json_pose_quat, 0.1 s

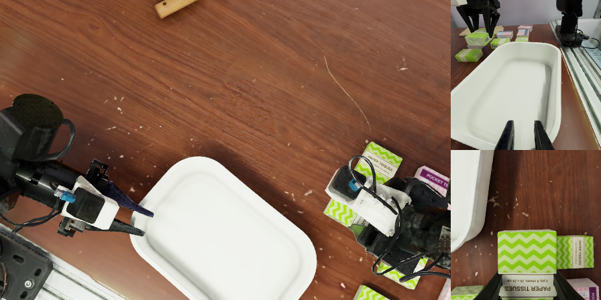R 302 -140 86, 5 43 -90, 100 -4 4, 42. L 146 118 78, 8 -95 -31, -100 -7 -6, 20. Camera 161 -7 774, 18 10 -98, 49 -87 0
{"right": {"position": [0.302, -0.140, 0.086], "rotation": [0.139, -0.700, -0.679, -0.170], "gripper": 0.042}, "left": {"position": [0.146, 0.118, 0.078], "rotation": [0.385, 0.578, -0.565, 0.446], "gripper": 0.020}}

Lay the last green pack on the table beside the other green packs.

{"right": {"position": [0.300, -0.145, 0.050], "rotation": [0.159, -0.690, -0.686, -0.166], "gripper": 0.034}, "left": {"position": [0.145, 0.122, 0.065], "rotation": [0.374, 0.603, -0.561, 0.426]}}
